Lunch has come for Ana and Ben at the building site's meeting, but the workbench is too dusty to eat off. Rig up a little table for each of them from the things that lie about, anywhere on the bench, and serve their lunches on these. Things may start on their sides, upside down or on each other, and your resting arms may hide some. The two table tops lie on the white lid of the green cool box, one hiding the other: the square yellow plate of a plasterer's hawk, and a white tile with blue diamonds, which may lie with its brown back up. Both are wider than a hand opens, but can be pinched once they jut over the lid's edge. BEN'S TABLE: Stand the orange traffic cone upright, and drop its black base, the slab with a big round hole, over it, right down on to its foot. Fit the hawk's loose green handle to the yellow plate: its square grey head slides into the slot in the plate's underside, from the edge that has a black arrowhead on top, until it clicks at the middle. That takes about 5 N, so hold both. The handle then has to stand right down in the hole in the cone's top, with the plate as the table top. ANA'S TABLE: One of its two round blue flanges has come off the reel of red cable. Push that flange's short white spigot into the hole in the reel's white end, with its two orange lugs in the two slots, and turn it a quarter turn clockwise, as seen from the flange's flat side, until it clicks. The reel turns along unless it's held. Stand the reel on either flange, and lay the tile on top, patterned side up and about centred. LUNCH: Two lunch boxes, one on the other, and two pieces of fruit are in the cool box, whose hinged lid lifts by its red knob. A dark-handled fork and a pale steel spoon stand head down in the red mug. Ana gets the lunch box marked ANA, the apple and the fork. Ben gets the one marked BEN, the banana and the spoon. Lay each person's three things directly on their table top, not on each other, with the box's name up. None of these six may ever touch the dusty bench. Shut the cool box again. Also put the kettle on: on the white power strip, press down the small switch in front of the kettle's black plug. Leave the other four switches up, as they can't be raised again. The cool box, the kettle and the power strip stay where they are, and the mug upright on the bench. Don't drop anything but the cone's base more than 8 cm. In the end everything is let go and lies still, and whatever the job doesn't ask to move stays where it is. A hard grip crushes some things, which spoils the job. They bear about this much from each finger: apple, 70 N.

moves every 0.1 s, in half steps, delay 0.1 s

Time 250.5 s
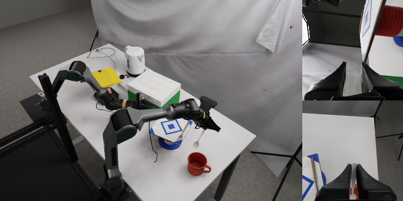C542 R558703436545581538571494429009 L498722481598502482495599484026

R432472552492466492491 L440470510468486515500
R439478548492468492491 L444474510472486513500
R439482548490466492491 L443474516470486515500
R436482550490464492491 L441472522468486515500
